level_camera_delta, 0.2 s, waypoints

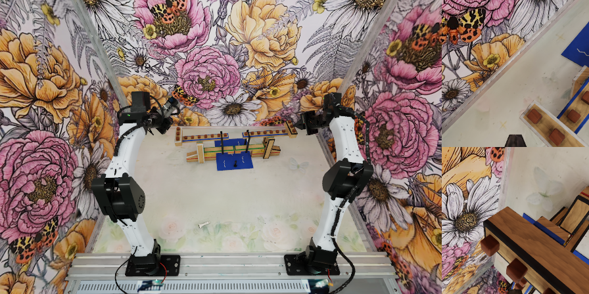R 361 632 664, -44 71 55, 20 67 -71, 0. L -217 576 633, 33 62 71, 72 32 -61, 0. Camera 866, 1 77 64, 100 -1 0

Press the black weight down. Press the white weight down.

R498495494498499504500 L516537480485514496500
